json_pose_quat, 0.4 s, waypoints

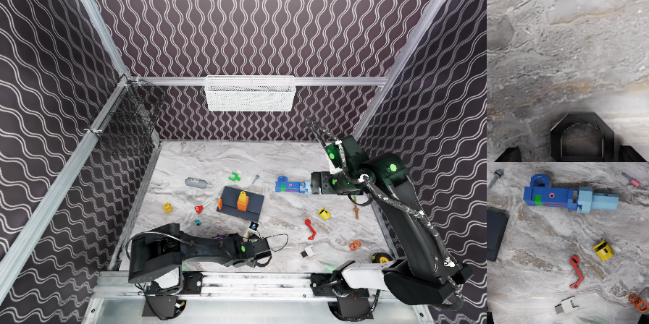R 238 -220 329, 42 -1 -91, 0 -100 1, 93. L 118 43 19, 33 -9 -94, -37 -93 -4, 67. Camera -104 45 890, 62 1 -79, 1 -100 0
{"right": {"position": [0.238, -0.220, 0.329], "rotation": [0.003, 0.977, 0.001, 0.214], "gripper": 0.093}, "left": {"position": [0.118, 0.043, 0.019], "rotation": [0.013, 0.966, -0.190, 0.175], "gripper": 0.067}}

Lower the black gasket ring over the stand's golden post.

{"right": {"rotation": [0.004, 0.977, 0.001, 0.213]}, "left": {"position": [0.120, 0.035, 0.016], "rotation": [0.031, 0.966, -0.193, 0.169]}}
